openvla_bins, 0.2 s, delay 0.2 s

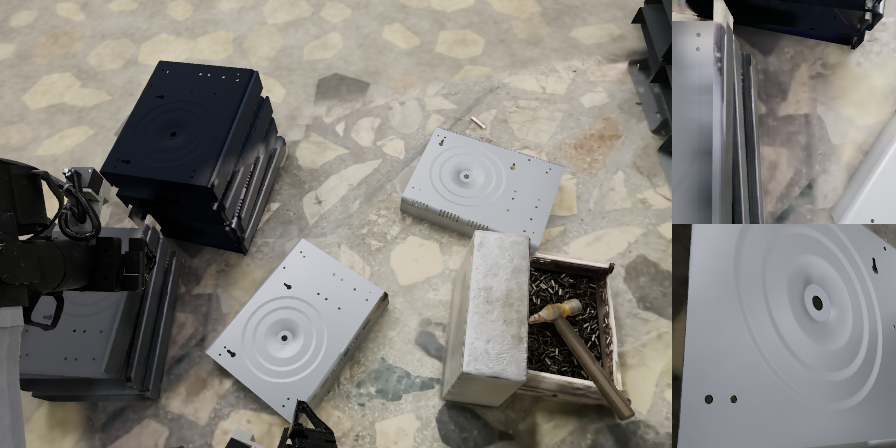R -61 296 705, -20 -45 87, 41 -85 -34, 50. L -299 49 638, 9 2 100, 100 1 -9, 92. Camera 862, -8 -48 -87

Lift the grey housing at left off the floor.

122 131 135 130 129 126 138 128 128 128 128 128 128 255
